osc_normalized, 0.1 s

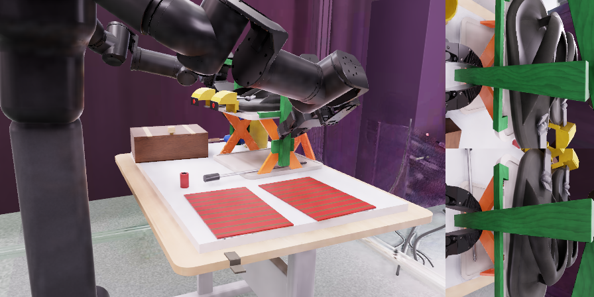R 544 -83 122, -4 82 -57, 100 6 1, 26. L 528 196 125, 5 -82 -57, -100 -6 0, 26. Camera 0 -954 336, 37 90 -24, 92 -38 0

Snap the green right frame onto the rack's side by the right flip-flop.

[0.000, 0.003, 0.002, 0.000, 0.000, 0.000, -0.02, 0.000, -0.006, -0.001, 0.000, 0.000, 0.000, -0.03]
